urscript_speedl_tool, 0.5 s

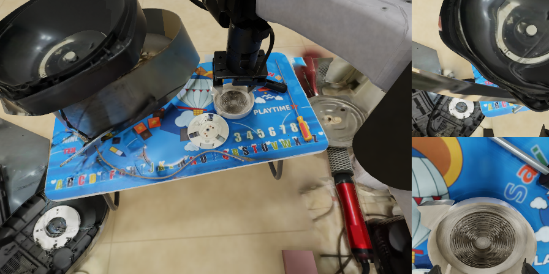R 61 399 335, 0 99 11, 100 0 4, 60. L -346 139 185, 2 89 46, 100 -1 -3, 92. Camera 453, -1 89 47, 100 2 0

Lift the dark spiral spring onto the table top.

speedl(in_tool([-0.003, -0.001, 0.028, -0.01, -0.01, -0.01]), a=5) # right
rq_move(89) # right
speedl(in_tool([0.000, 0.000, 0.000, 0.00, 0.00, 0.00]), a=5) # left
rq_move(0) # left
